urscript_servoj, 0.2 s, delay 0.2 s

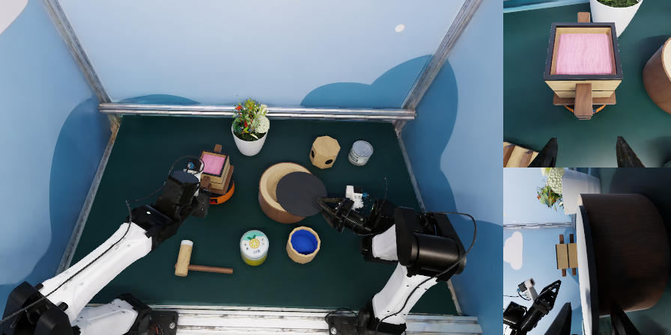R joints -9 107 22 64 -64 71, 340 -206 86, 55 82 -15, -8 -13 -99, 36. L joints -29 70 47 -20 -11 -11, 326 164 166, 72 -16 -67, -22 -98 0, 51. Camera -80 7 901, 56 1 -83, 3 -100 1
servoj([-0.1537, 1.8678, 0.3812, 1.1233, -1.1156, 1.2352]) # right
rq_move(158) # right
servoj([-0.4981, 1.2181, 0.8269, -0.3537, -0.1917, -0.1928]) # left
rq_move(116) # left

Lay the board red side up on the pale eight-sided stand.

rq_move(160) # right
servoj([-0.4943, 1.2078, 0.8253, -0.3250, -0.2055, -0.1940]) # left
rq_move(114) # left
